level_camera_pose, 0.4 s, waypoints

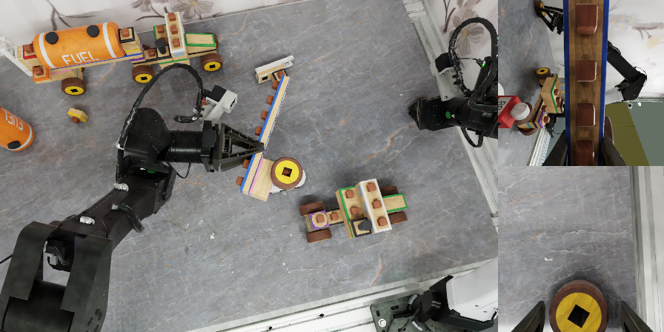R 406 738 342, -11 86 49, 97 0 22, 71. L 12 586 190, 100 1 -5, 1 -100 0, 31. Camera 759, 0 96 27, 100 0 0
R602685335489586549597500522071 L503647298600501495501400500031

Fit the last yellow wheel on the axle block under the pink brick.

R601685335489587549597499522031 L503647298600501495501400500000
